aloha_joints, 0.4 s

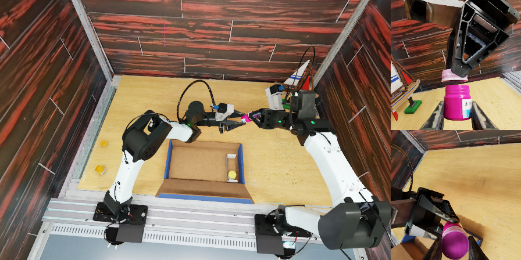R joints 6 70 62 -34 -32 6, 329 -175 261, 56 60 -57, 42 -80 -43, 31. L joints -39 127 73 69 52 1, 336 -139 225, -4 -99 16, -98 1 -21, 31. Camera -159 16 883, 55 3 -84, 7 -100 1
[-0.683, 2.208, 1.273, 1.204, 0.916, 0.012, 0.34, 0.109, 1.214, 1.090, -0.602, -0.562, 0.108, 0.34]

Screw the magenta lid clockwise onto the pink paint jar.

[-0.683, 2.208, 1.273, 1.204, 0.916, 0.012, 0.21, 0.118, 1.202, 1.073, -0.594, -0.555, 0.115, 0.21]
